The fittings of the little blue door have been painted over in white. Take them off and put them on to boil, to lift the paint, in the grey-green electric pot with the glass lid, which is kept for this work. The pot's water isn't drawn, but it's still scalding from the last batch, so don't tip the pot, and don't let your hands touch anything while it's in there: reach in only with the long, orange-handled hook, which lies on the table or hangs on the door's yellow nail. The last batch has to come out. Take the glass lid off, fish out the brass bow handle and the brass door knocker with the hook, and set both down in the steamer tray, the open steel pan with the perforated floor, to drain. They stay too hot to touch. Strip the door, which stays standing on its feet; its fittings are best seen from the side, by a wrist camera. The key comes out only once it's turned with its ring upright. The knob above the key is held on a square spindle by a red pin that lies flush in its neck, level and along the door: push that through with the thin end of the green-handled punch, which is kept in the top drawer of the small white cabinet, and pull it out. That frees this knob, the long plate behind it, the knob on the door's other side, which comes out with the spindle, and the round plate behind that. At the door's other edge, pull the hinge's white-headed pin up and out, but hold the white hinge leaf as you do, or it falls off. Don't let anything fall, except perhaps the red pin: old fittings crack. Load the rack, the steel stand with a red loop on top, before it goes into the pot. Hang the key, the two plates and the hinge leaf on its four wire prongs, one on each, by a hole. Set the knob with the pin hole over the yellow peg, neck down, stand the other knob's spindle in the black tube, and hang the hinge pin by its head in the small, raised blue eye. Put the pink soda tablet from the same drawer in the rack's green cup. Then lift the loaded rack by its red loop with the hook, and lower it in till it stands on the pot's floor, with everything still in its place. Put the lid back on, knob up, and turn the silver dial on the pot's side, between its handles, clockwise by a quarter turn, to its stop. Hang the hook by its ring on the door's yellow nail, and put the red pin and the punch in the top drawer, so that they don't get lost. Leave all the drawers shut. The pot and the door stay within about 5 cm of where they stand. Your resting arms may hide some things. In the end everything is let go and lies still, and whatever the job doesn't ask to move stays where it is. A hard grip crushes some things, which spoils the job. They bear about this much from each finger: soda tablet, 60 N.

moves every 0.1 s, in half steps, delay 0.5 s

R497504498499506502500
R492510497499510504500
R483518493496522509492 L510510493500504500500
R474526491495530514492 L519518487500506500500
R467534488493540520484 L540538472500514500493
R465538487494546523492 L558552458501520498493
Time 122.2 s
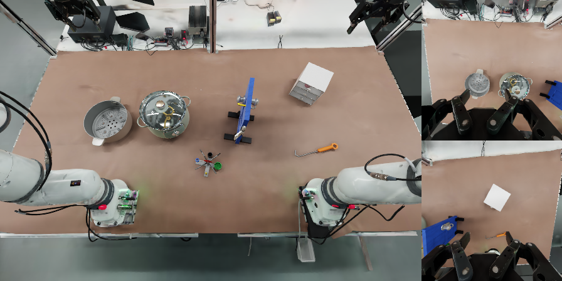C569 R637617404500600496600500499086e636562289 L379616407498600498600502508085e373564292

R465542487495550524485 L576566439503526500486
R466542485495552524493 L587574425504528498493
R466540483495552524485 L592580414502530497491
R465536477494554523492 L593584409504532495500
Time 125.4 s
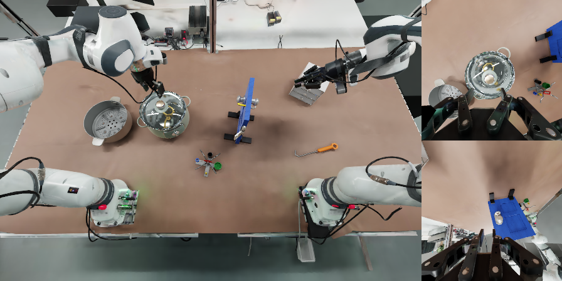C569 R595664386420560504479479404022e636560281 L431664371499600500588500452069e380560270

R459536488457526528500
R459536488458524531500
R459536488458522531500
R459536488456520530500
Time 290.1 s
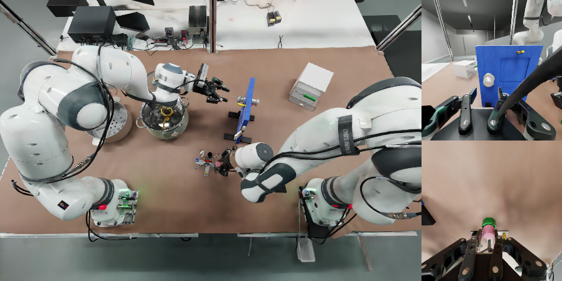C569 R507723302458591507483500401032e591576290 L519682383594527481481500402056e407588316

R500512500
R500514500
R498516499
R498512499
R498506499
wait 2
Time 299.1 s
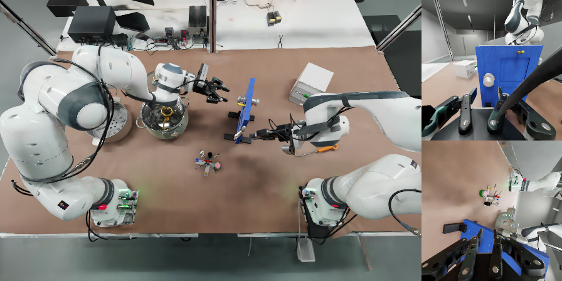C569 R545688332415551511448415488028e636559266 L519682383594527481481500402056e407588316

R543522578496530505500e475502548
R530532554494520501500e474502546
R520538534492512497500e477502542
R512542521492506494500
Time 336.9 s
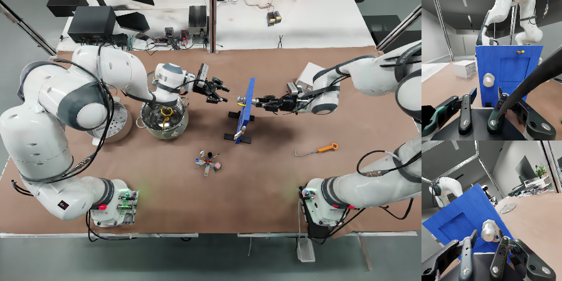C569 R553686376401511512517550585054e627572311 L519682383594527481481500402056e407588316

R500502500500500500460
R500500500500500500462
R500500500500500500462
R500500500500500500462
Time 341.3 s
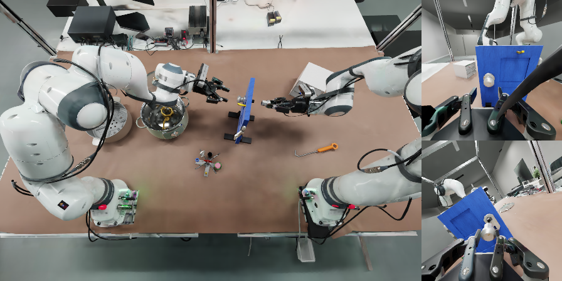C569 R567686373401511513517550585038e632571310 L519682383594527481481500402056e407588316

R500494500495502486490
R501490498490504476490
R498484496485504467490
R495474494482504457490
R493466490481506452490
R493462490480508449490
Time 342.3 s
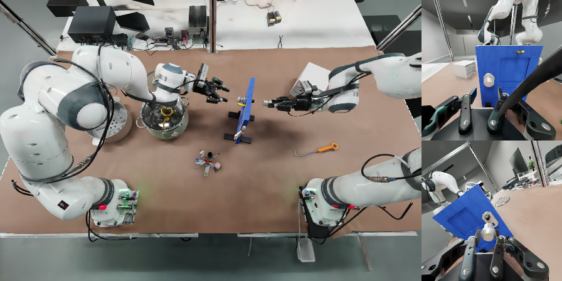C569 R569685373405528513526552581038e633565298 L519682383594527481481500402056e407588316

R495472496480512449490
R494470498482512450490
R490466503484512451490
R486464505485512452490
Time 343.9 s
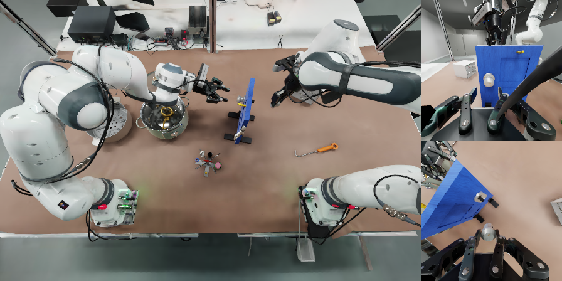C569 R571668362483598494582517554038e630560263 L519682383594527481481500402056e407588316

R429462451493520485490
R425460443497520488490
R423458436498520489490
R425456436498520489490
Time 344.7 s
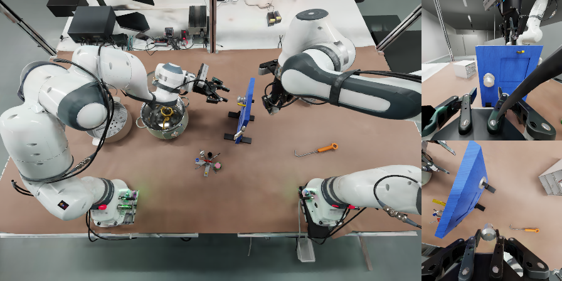C569 R563657346507599486594498535038e627560261 L519682383594527481481500402056e407588316

R432472441498514499490
R426478434498516499490
R420480430496518499490
R407490423496518502490
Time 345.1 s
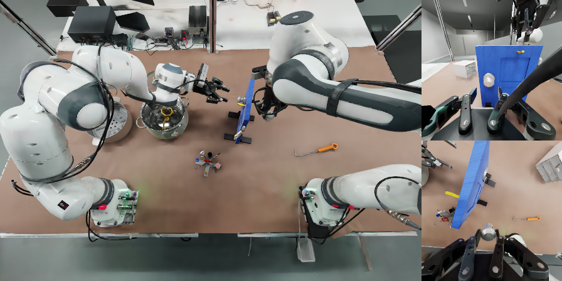C569 R556652336513598485597491524038e626560260 L519682383594527481481500402056e407588316

R400498420495518504490
R404504428494516505490
R398518433491516509490
R390530437490514510490
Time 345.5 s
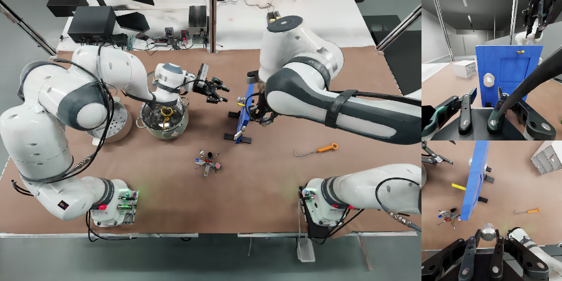C569 R550649328517598486598485515038e626561258 L519682383594527481481500402056e407588316

R386538442491514513490
R385550444489512515490
R385558444488512516490
R387564445488510516490
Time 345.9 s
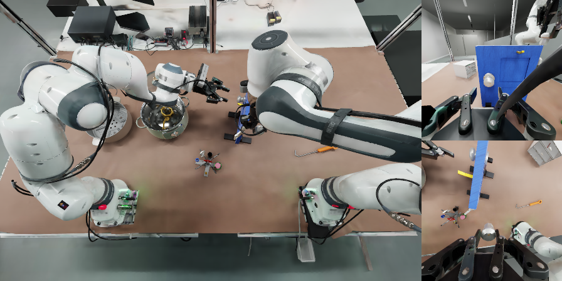C569 R543650319519597488598482506038e625561257 L519682383594527481481500402056e407588316

R405550454488508513490
R408550453491508513490
R405552454492508514490
R399560452495508514490
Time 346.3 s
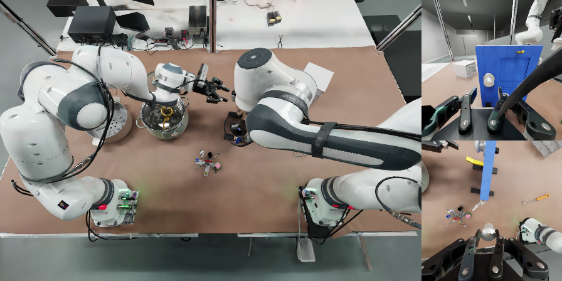C569 R534656313516598489599484499038e623561260 L519682383594527481481500402056e407588316

R413550457495506511490
R411554453495506511490
R406556452493508513490
R399562449492508514490
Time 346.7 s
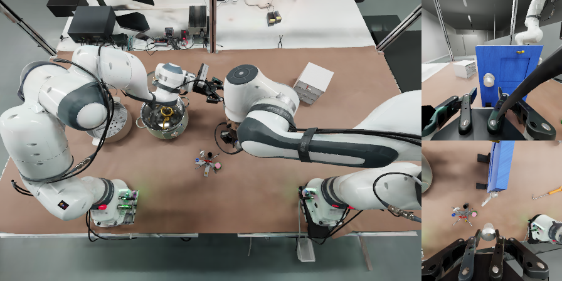C569 R525664308512598487599487495038e620561266 L519682383594527481481500402056e407588316

R411550453492506511490
R409554449491508513490
R404556448491508513490
R397562445492510514490
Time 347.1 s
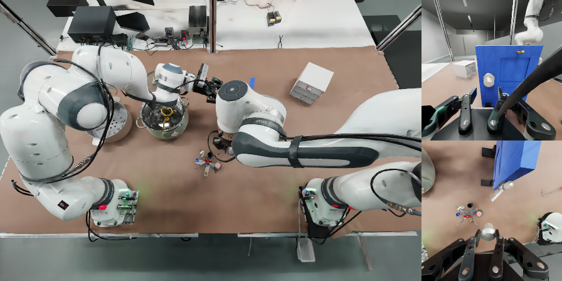C569 R518672304509599488599490492038e617562272 L519682383594527481481500402056e407588316

R409548449490508510490
R412556454490508510490
R412564461490508510490
R411574463490508510490
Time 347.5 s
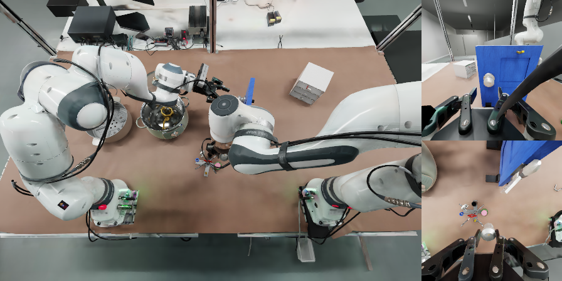C569 R510680300505599490599494488038e613564281 L519682383594527481481500402056e407588316

R423560464489506509490
R430560467488506506490
R436554473490506507490
R439552478491504506490
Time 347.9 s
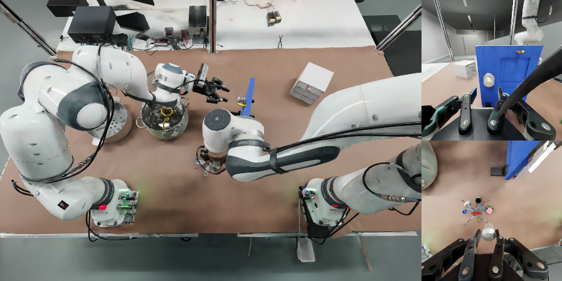C569 R504689296502600491599497486038e608567288 L519682383594527481481500402056e407588316

R443548476491504506490
R444542475491504506490
R446530476493504507490
R449526475493504507490
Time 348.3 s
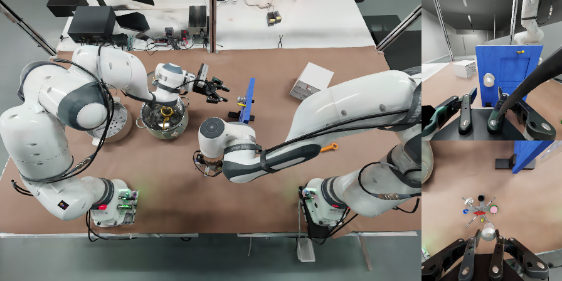C569 R499698294501600490599498485038e602571294 L519682383594527481481500402056e407588316

R450524476494506505490
R452524478494506505490
R452526478494504505490
R453528476493504507490
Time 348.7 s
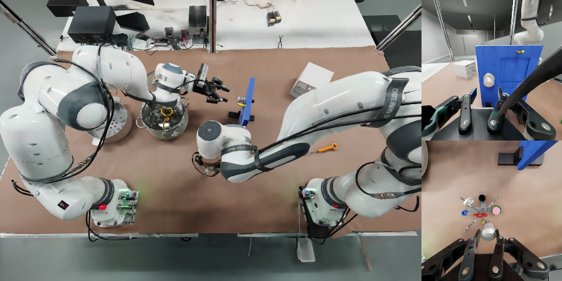C569 R497705294501599489599498485038e598575298 L519682383594527481481500402056e407588316

R453528476493504507490
R455528477491504506490
R455528477491504506490
R456528476491504506490
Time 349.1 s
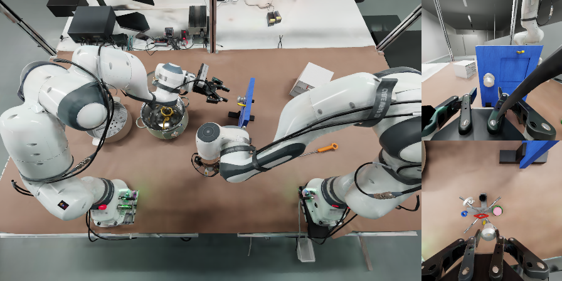C569 R496707294500599490599498484038e597576298 L519682383594527481481500402056e407588316

R456528476491504506490
R456528476491504506490
R456528476491504506490
R456528476491504506490
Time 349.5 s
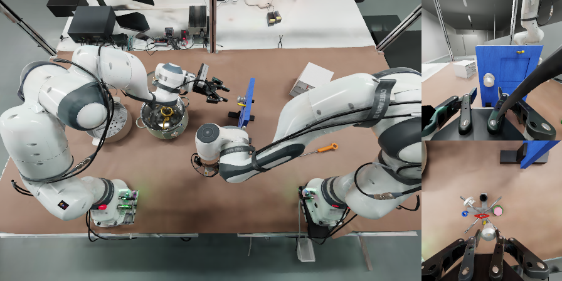C569 R496707294500600490599498485038e596576298 L519682383594527481481500402056e407588316

R456528476491504506490
R456522476491504506490
R456514476491504506490
R456506476491504506490
R456498476491504506490
R458492477491504506490
R459486475491504506490
R462488475491504506490
R466490473490504503490
R467492471490504503490
R469494471490504503490
R471494469490504503490
R471496469490504503490
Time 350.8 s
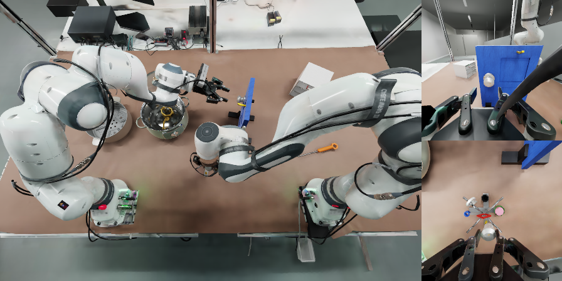C569 R495706295499600490599499484038e596576298 L519682383594527481481500402056e407588316

R471496469490504503490
R471496469490504503490
R471496469490504503490
R471496469490504503490
R472496470490504503490
R478500476492504501490
R485504487494502501490
R490506493
R494506495
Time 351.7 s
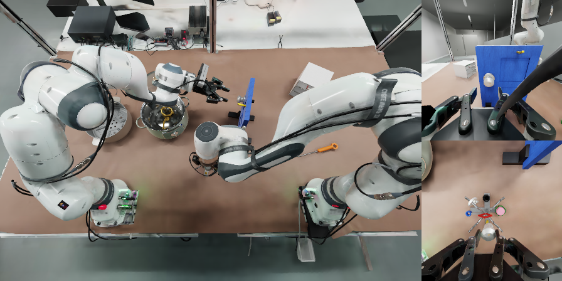C569 R493705294499600490599500484038e596576298 L519682383594527481481500402056e407588316

R494506495
R494504495
R494504495
R494504495
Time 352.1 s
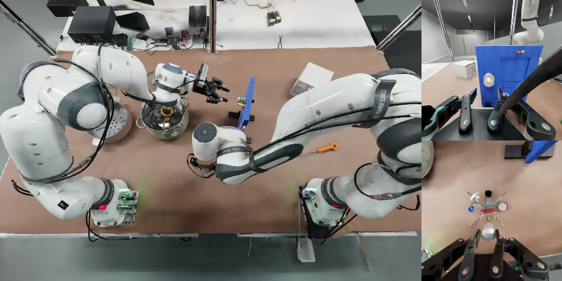C569 R491704292497599488599501483038e595577298 L519682383594527481481500402056e407588316

R494504495
R494504495
R494504495
R495504496
R497502498
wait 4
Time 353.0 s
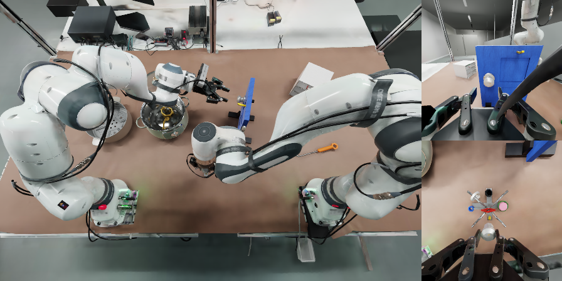C569 R491705292497599487599500483038e595577299 L519682383594527481481500402056e407588316

hold
R504508501
R505518504504502498490
R505530504
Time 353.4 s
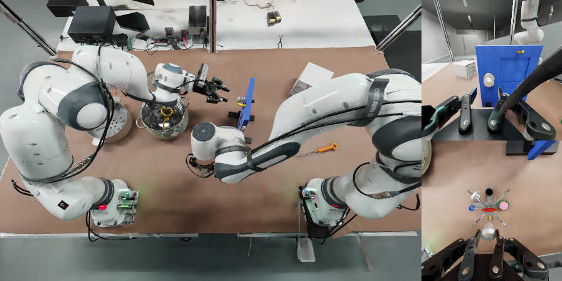C569 R490705291497599486598500483038e594578299 L519682383594527481481500402056e407588316

R505540504
R503546507
R500548510
R496546512506498502490
R495542514505498504490
R494532515506498505490
R492526514506498505490
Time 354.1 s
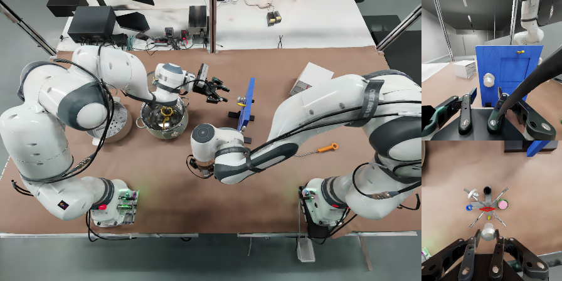C569 R491708290499599486598498481038e593579300 L519682383594527481481500402056e407588316

R494524515508498503490
R493524513508498503490
R492526514508498503490
R492526514506498505490
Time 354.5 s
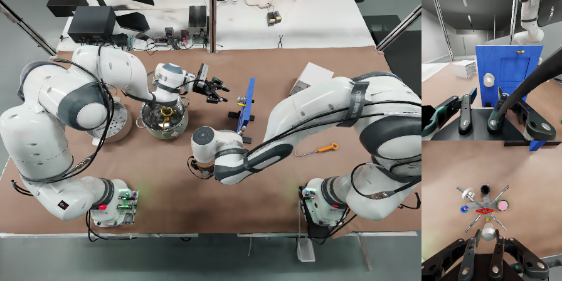C569 R491713290500599485598497481038e591581301 L519682383594527481481500402056e407588316

R492526514506498505490
R492522514506498505490
R492518514508496503490
R492512514508496503490
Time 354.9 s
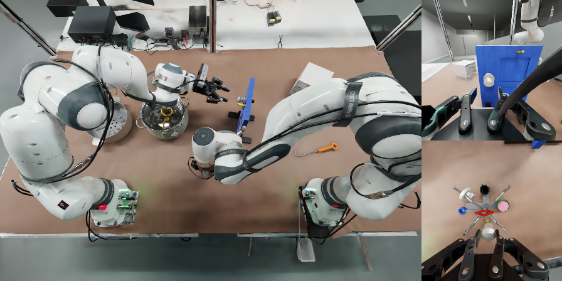C569 R492715290500599485598497481038e590582302 L519682383594527481481500402056e407588316

R492510514508498503490
R492508514508498503490
R495510514508498503490
R495510514508498503490
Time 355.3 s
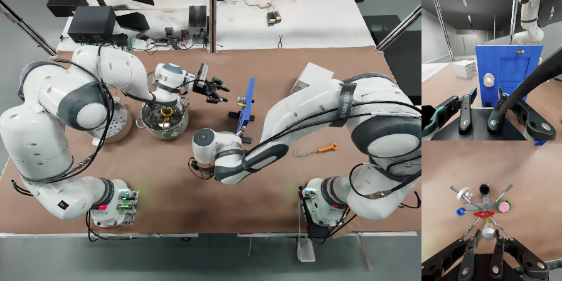C569 R492718290500599484598497481038e589583302 L519682383594527481481500402056e407588316

R495510514508498503490
R495510514508498503490
R495510514508498503490
R495510514508498503490
R496508512505498504490
R497506508
R499502504
hold
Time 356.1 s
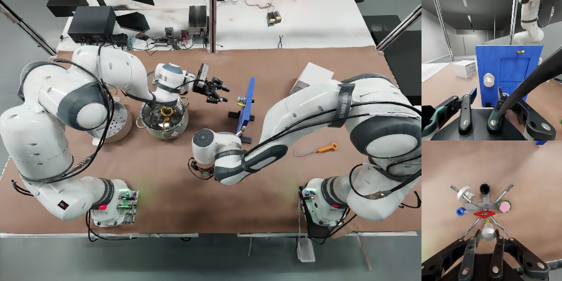C569 R491718290499599485598498481038e589584302 L519682383594527481481500402056e407588316

hold
hold
hold
hold
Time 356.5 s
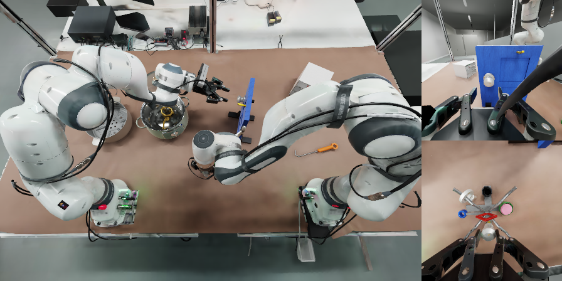C569 R491719291499599487598499482038e588584302 L519682383594527481481500402056e407588316

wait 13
R502502501
R500506500
R500508500
R500512500
R498514499
R497518498
R496516495
R497514498
R497512498
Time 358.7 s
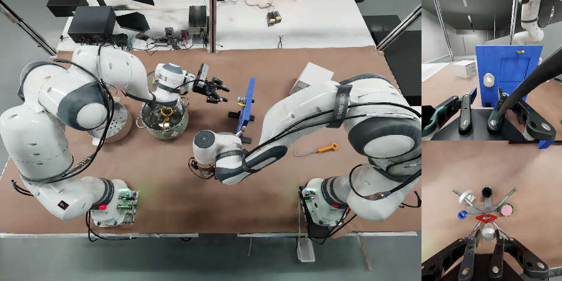C569 R491720292498599488598500482038e588584302 L519682383594527481481500402056e407588316

R498510499
R498508499
R498508499
R498508499
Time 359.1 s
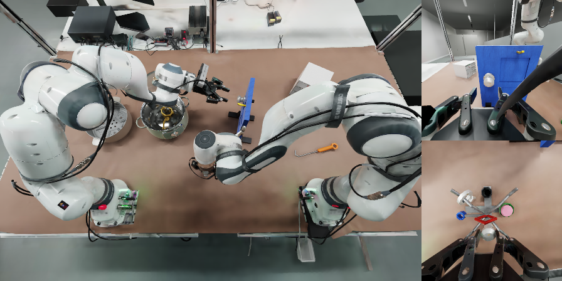C569 R491721292498599487598500482038e588584303 L519682383594527481481500402056e407588316

R498508499
R498508499
R498508499
R498508499
R497504500
R496500499
R494496501
R494496501
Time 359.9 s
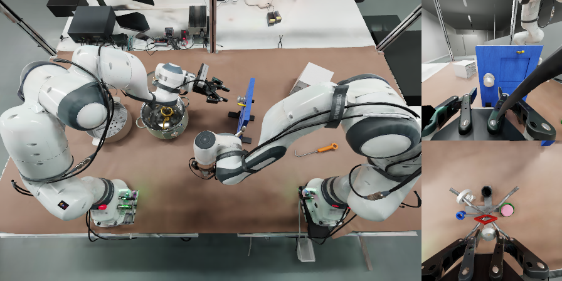C569 R491721291498599487598500482038e587585303 L519682383594527481481500402056e407588316

R494496501
R494496501500500500514 L500500500500500500512
R494496501500500500508 L500500500500500500512
R494496501500500500508 L500500500500500500511
